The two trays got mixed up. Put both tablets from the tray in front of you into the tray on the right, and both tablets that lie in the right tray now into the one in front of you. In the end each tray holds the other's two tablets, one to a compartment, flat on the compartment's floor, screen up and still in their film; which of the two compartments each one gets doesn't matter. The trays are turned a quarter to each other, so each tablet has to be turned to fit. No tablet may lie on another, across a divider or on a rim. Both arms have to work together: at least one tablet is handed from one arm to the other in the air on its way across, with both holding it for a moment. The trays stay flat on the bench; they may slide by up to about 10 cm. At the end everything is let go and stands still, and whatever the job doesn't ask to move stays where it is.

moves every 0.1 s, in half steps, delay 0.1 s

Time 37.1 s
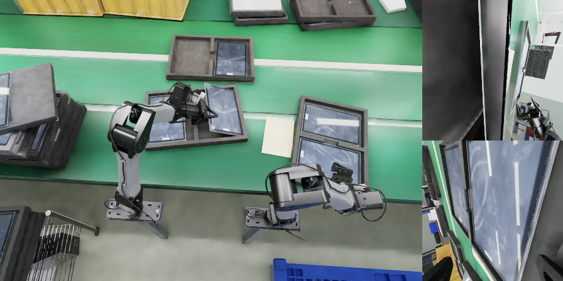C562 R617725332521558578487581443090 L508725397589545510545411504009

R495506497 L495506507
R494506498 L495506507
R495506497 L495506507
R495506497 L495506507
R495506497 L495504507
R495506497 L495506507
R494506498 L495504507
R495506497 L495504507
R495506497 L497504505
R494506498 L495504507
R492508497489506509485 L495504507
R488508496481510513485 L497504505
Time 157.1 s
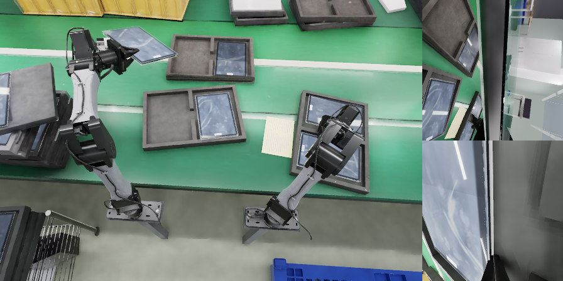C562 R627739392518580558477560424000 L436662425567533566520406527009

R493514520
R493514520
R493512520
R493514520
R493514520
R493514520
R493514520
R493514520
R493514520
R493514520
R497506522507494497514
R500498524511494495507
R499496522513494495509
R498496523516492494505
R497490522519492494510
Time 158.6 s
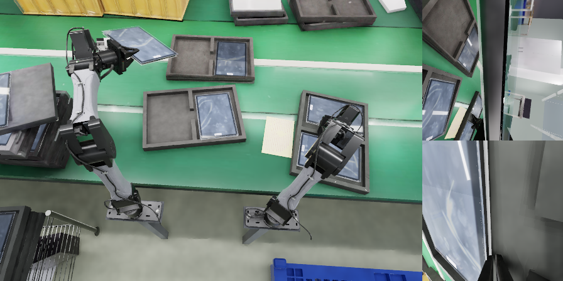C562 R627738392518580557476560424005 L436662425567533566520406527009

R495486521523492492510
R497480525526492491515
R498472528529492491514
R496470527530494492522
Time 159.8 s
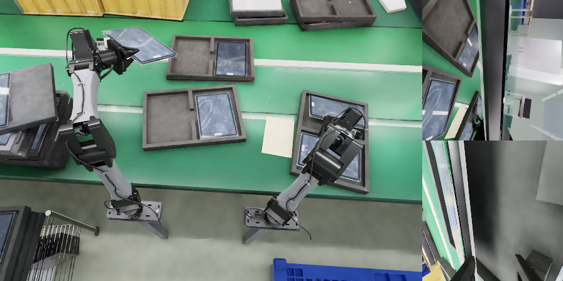C562 R627731390521573566480569430043 L436662425567533566520406527009

R498532503496500502506
R497522525507498500507
R497512547517494500507
R498504552521494498516
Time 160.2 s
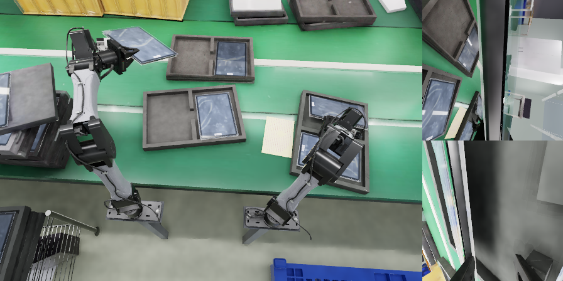C562 R627731390521572566480569430043 L436662425567533566520406527009

R500496556523494494515
R498496555523494494520
R500500500500500500514
R500500500500500500509
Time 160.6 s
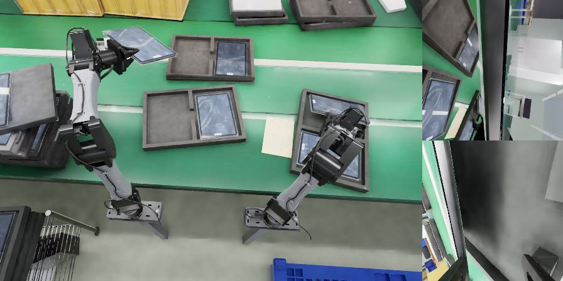C562 R628728392521568570481573434063 L436662425567533566520406527009

R496514495
R497516493
R499504516507498500508
R501490537517496497508
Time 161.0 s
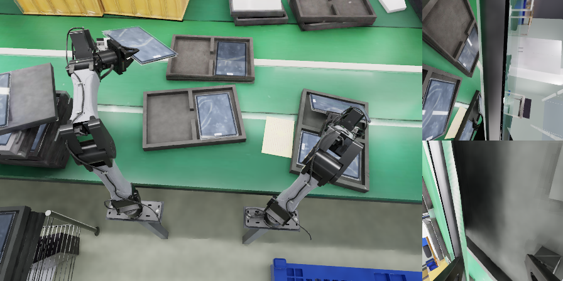C562 R628728392521568570482574435068 L436662425567533566520406527009

R504486547521494495515
R509486553522496493512
R510480563526494491514
R509478567530492489509
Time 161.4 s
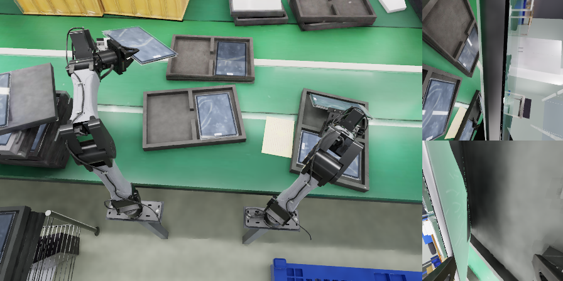C562 R628726394521564574483577438084 L436662425567533566520406527009

R506478568531492487505
R504478564531494487500
R499482558528494488500
R495488553526496491500
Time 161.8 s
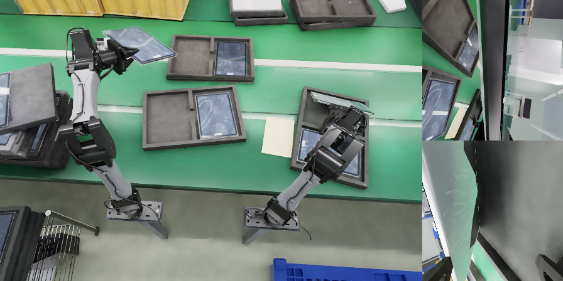C562 R630724400522556580486583446090 L436662425567533566520406527009

R491500548523496494500
R488514541517496500500
R482536529509496504500
R477556518502498511500
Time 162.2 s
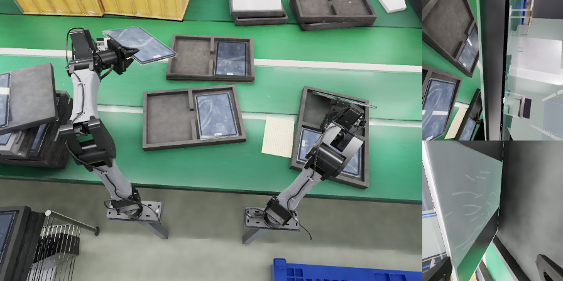C562 R633720406526543587491590458090 L436662425567533566520406527009

R471580504492498519500
R464604492483498525500
R474570492485500518500
R487538494488502511500
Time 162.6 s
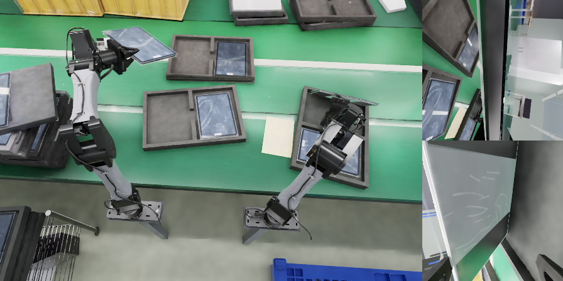C562 R633718409526536590492593465091 L436662425567533566520406527009

R487540494485502511500
R486542492485502511500
R486540492485502511500
R486542492485502511500
R486542492485502511500
R486542492485502511500
R486542492485502511500
R486542492485502511500
R486542492485502511500
R486542492485502511500
R486542492485502511500
R486542492485502511500
R486540492485502511500
R500500500500500500500
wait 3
R500514503498500503492
R503524507498502506492
R500526510500502507484
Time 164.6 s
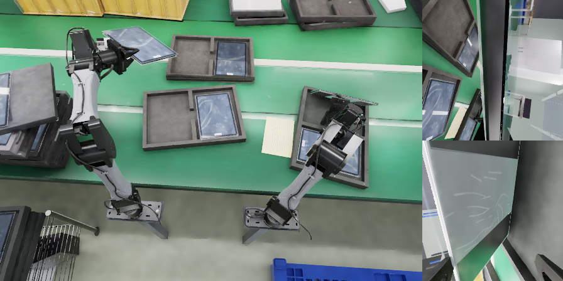C562 R633718409526535590493594466086 L436662425567533566520406527009

R500530514501504508488
R498532513501504508483
R498536510500504510489
R495538507496504512485
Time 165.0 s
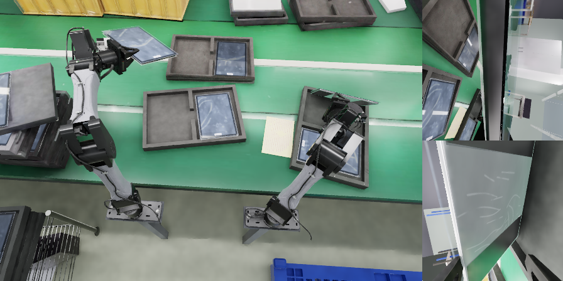C562 R634715412527529592494596472066 L436662425567533566520406527009

R495540504495504514489
R494542501490504515490
R492548497486504517495
R496514502493502510506
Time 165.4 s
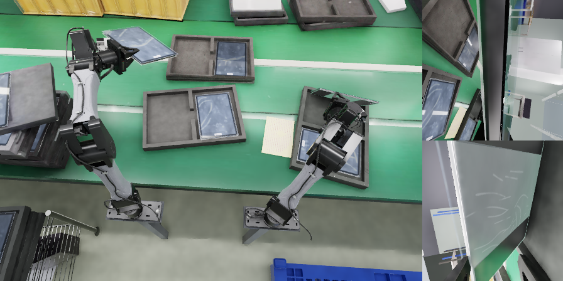C562 R634713413527525593493597476051 L436662425567533566520406527009

R500478507502502501507
R501446508508500496515
R504414508515500489511
R504388508521500483518
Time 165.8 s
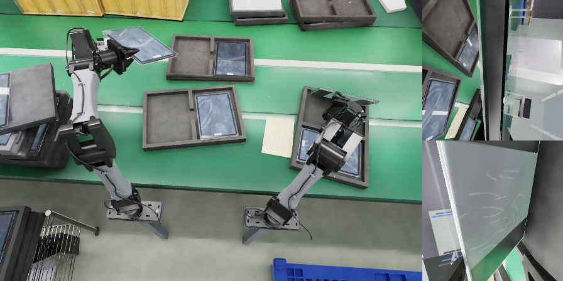C562 R634714413527528592491596474064 L436662425567533566520406527009

R506360509531500477513
R506370509528498478509
R509364511533498474500
R509364511534498473500
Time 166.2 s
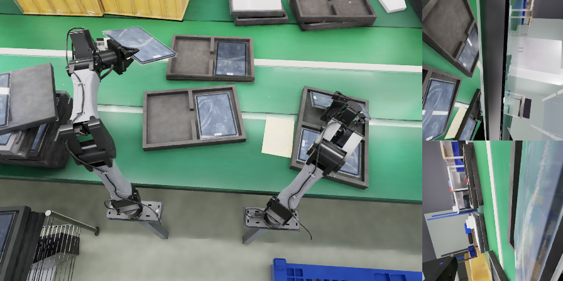C562 R634716412527531591488595471081 L436662425567533566520406527009

R508362513534498473500
R509362511534498473500
R509362511534498473500
R509362511534498473500
R509362511534498473500
R509362511534498473500
R509364511533498474500
R508370513533498474500
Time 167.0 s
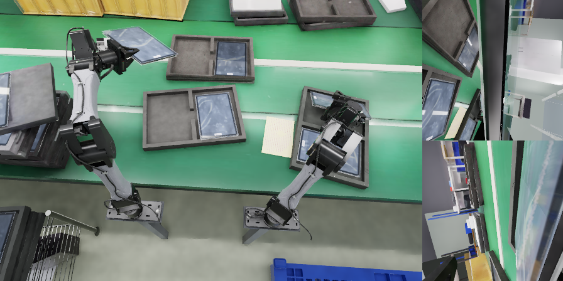C562 R634714413527530591489595472082 L436662425567533566520406527009

R508390510528498478500
R504420508523498482500
R502440504518498485500
R502442504518498485500
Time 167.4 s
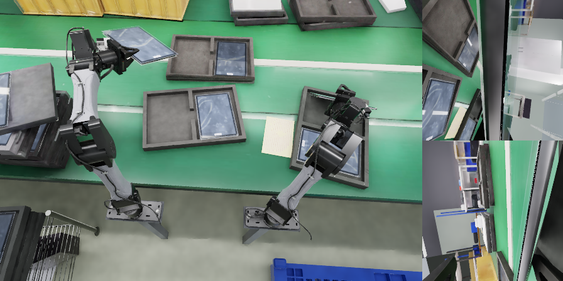C562 R635706414528524593494597477082 L436662425567533566520406527009

R502442504518498485500
R502442504518498485500
R502442504518498485500
R502442504518498485500
R500444503516498487500
R499450504515498489500
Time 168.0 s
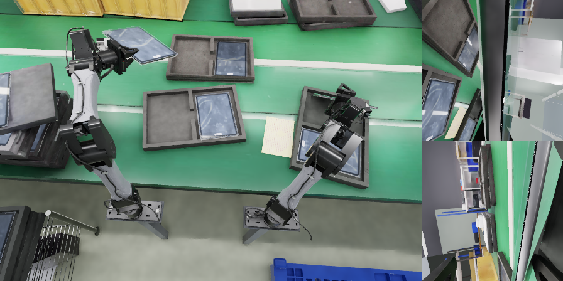C562 R635705414529522593495598479082 L436662425567533566520406527009

R498458503511498491500
R499472502509498494500
R499492502
R499504502
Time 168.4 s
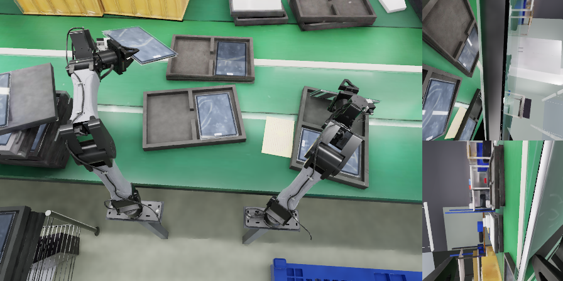C562 R635698414529514594500599485082 L436662425567533566520406527009

R499510502
R500512500
R500512500
R499512502
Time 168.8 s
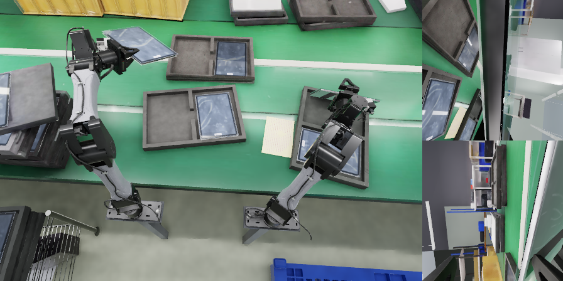C562 R635697414529513595501599486082 L436662425567533566520406527009

R499514502
R499514502
R499514502
R499514502
R505522511496502502500
R512530518493504503500
R513550519489504505493
R510580517480504511493
R509622509469504517489
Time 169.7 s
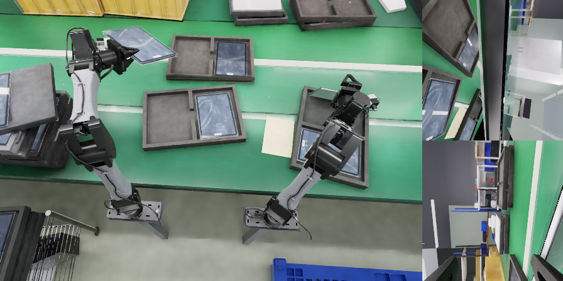C562 R636691416529508595504599490078 L436662425567533566520406527009

R505658503458504525492
R503690485448506529484
R501712467443508533487
R497714459440508534479
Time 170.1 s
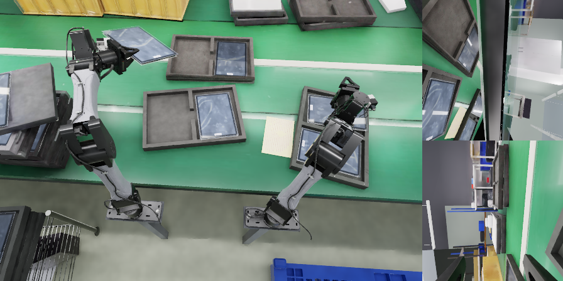C562 R637697417529514595501599485060 L436662425567533566520406527009

R492716453440506534485
R487712449438506532477
R485706445439506531483
R487680452451504524475
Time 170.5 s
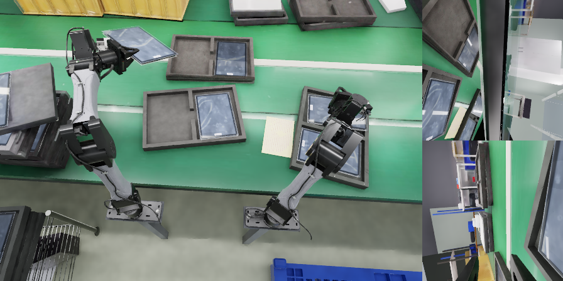C562 R636707416527527592495596473031 L436662425567533566520406527009

R488658458465502519483
R489646460469502517482
R489636463471502517490
R489612470471502517500
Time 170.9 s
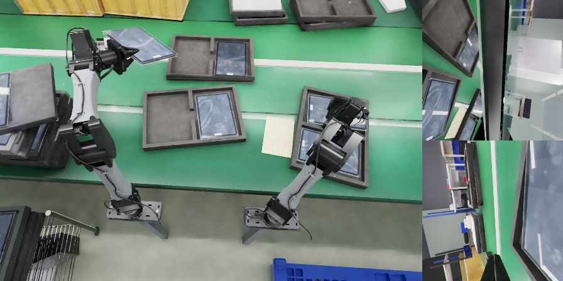C562 R636713414527533591493594468000 L436662425567533566520406527009

R487596474474502516500
R488596472474502516500
R488598472473502518500
R488598472474502516500
R488598472474502516500
R488598472473502518500
R488598472473502518500
R487598474474502516500
R488598472473502518500
R488598472473502518500
R488596472474502516500
R488598472474502516500
R488598472474502516500
R488598472473502518500
R500500500500500500500
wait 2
R498514496
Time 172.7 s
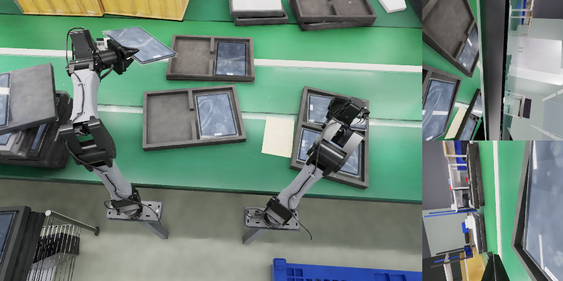C562 R636711414528530591495595470000 L436662425567533566520406527009

R495526494493500507500
R495530494491500506500
R496530492491500506500
R497518480486498510514
R497508469480498511507
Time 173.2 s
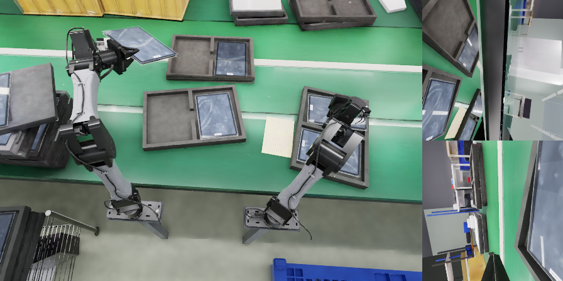C562 R636710414528529592496596471002 L436662425567533566520406527009

R503524443464498516511
R507550420448500522506
R513592402432506528514
R511626390421510533509
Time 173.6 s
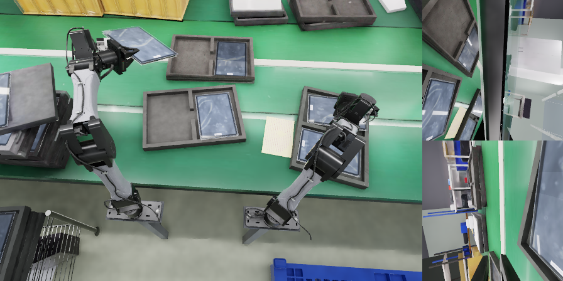C562 R639703409528535589494593465016 L436662425567533566520406527009

R500672392415508538510
R492702389414506542506
R486686402425504538505
R480674413433502536500
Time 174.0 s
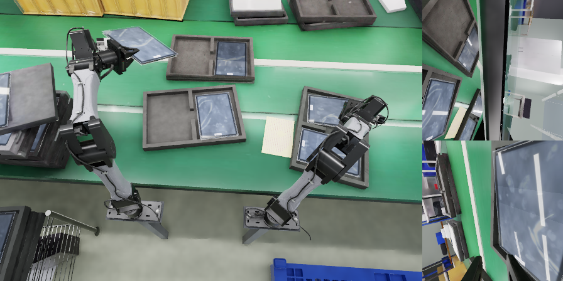C562 R643712399527559576485581443028 L436662425567533566520406527009

R470630435450500529500
R468584455468498521500
R471570465476498517500
R474568467477498516500
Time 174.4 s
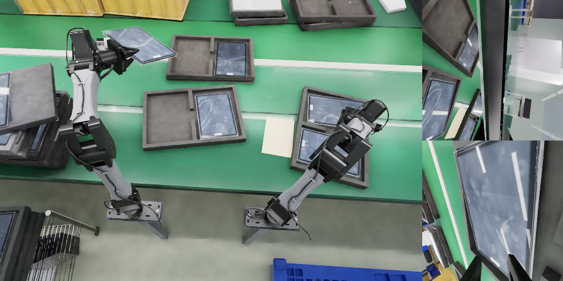C562 R642721394523569569480572434029 L436662425567533566520406527009

R474568467477498516500
R474566467477498516500
R474566467479500517500
R474566467479500517500
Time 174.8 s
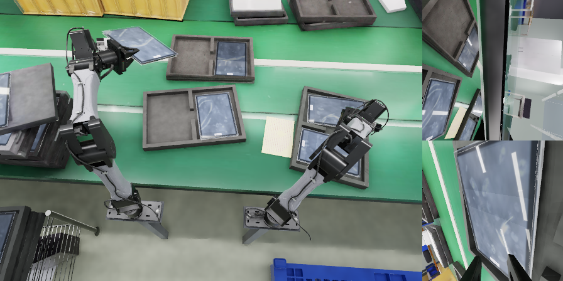C562 R642721394523569569481572434029 L436662425567533566520406527009

R474568467477500518500
R474566467477500518500
R474566467479500517500
R474566467479500517500
R474566467479500517500
R474568467477500518500
R474568467477500518500
R476564468479500517500
R477562469480500515500
R479562471480500515500
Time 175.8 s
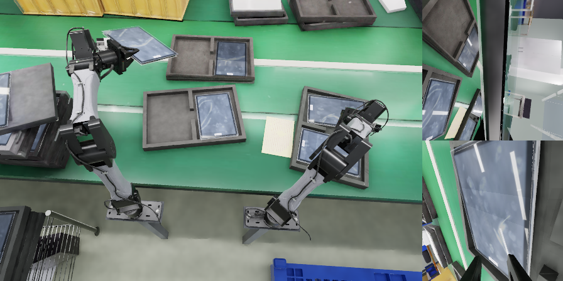C562 R642721394522570568480571433029 L436662425567533566520406527009

R479562471480500515500
R479562471480500515500
R479560471480500515500
R479560471480500515500
R481558475481500513500
R483554476482500512500
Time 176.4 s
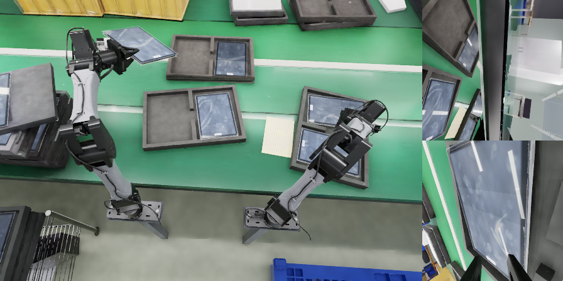C562 R641722393521571567479570432029 L436662425567533566520406527009

R484554477485500511500
R484552477485500511500
R484554477485500511500
R484554477485500511500
R484552477485502511500
R484552477484502513500
R484554477484502513500
R484554477485502511500
R484552477485502511500
R484552477485502511500
R500500500500500500500
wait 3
R498504499
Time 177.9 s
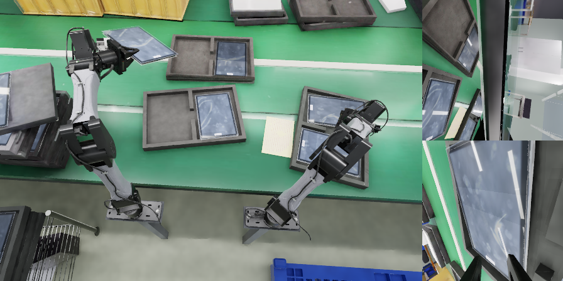C562 R641722393521571567480570432029 L436662425567533566520406527009

R488502499503500502509
R478502499508500503509
R478528497507500505514
R477552494504500508510
R485568497501500508513
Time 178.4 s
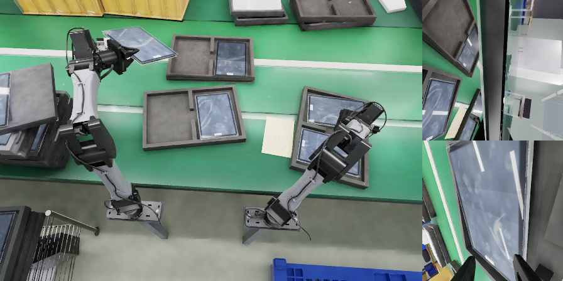C562 R640724393522570568481572433044 L436662425567533566520406527009

R487578501499500512509
R487586501496500512505
R483596496494500515500
R480588491492500514500
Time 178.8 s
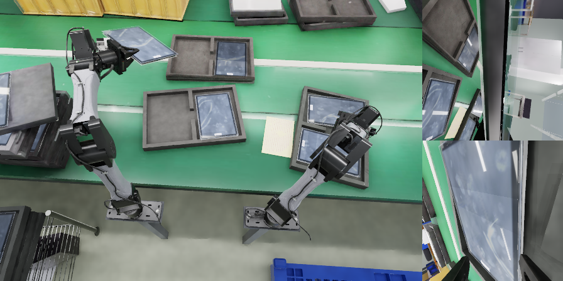C562 R641729394522568570481573434055 L436662425567533566520406527009

R481574492494500513500
R483560493498500510500
R485556494498500510500
R483556493495500511500
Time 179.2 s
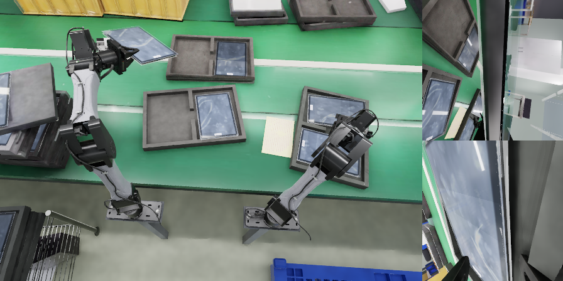C562 R640733394521568570481573434055 L436662425567533566520406527009

R483554493494500513500
R484554491492502511500
R485554490492502511500
R485554490492502511500
R485554490492502511500
R485554490492502511500
R486554488492502511500
R485552490492502511500
R485554490492502511500
R485554490492502511500
R485554490492502511500
R485554490492502511500
R500500500500500500500
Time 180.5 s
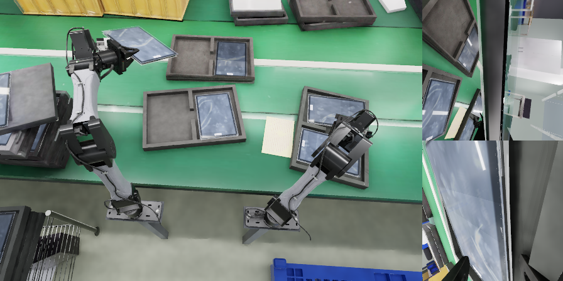C562 R640733394521568570481573435055 L436662425567533566520406527009

R500500500
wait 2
R498512503502500501500
R496524509505502503500
R495528514508500503500
R496532517508500503500
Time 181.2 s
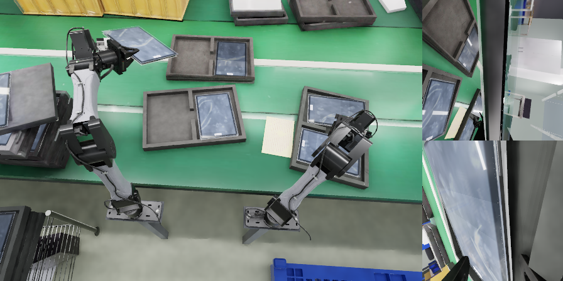C562 R640734394521567571480574436055 L436662425567533566520406527009

R496532519509498501500
R498532520510498500500
R499530522510498497500
R503530520508500496500
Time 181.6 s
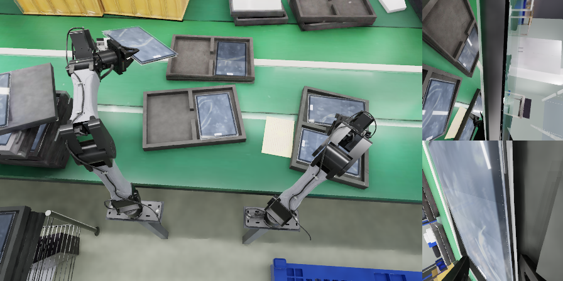C562 R640733396521563574479577440055 L436662425567533566520406527009

R505526518506500495500
R506520519505498493500
R507522515503498492500
R505522513502498494500
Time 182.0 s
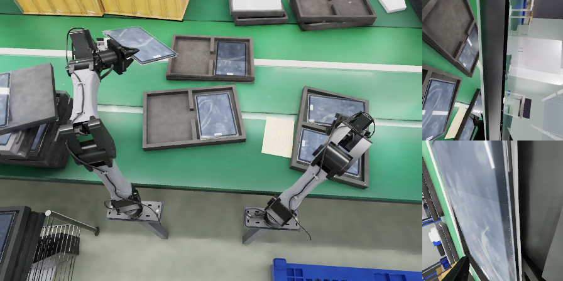C562 R640733397522561576478579443055 L436662425567533566520406527009

R505522513502498494500
R505522513502498494500
R505522513502498494500
R505522513502498494500
R505522513502498494500
R505522513502498494500
R505522513500498493500
R505522513500498493500
R505522513500498493500
R505522513500498493500
R505522513500498493500
R506518519505496489500
R507512525509496484500
R509488533518494481500
R508462540525492478500
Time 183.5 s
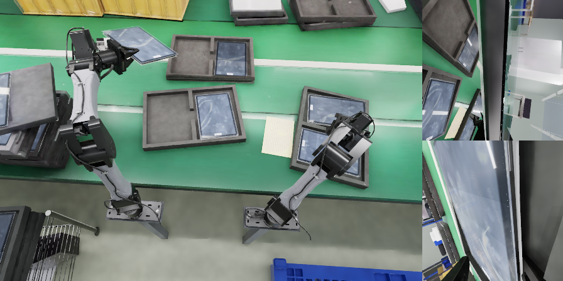C562 R640733397522560577479580444055 L436662425567533566520406527009

R511430547533492474500
R515398552540490467500
R517374549544490465500
R518358544545492463500
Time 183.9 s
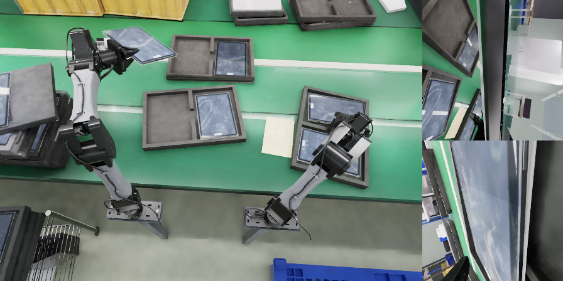C562 R641730400524553582484585450055 L436662425567533566520406527009

R511366530541494470500
R507370522538494473500
R505370518540496474500
R505362518540496474500
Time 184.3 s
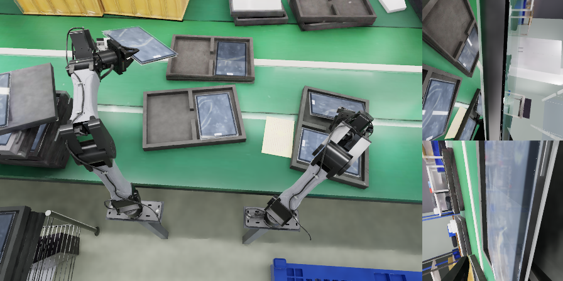C562 R642725403525544586489590458055 L436662425567533566520406527009

R503360517540496474500
R501360516540494474500
R500372510536496476495
R500386507532496479495
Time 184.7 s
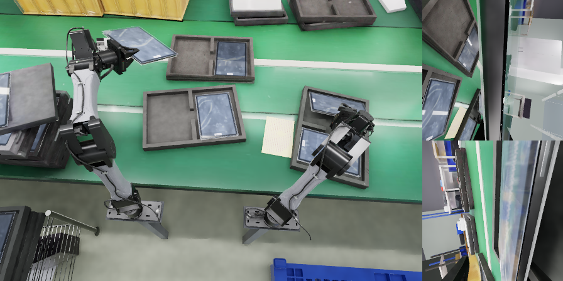C562 R642721404526536590492593465054 L436662425567533566520406527009

R499398512528496481494
R500404517527496482500
R504418522523496484500
R509432526520498485500
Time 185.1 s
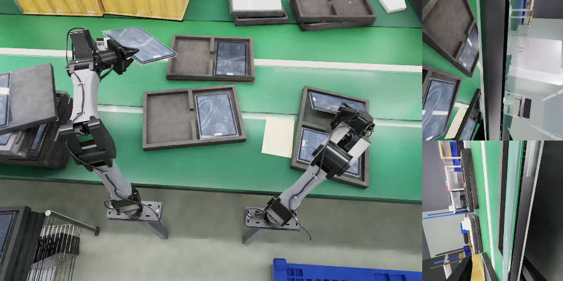C562 R642719404527533591492595468049 L436662425567533566520406527009

R514450532515500486495
R520466538512502489495
R522468545511502488500
R525462544512504486500
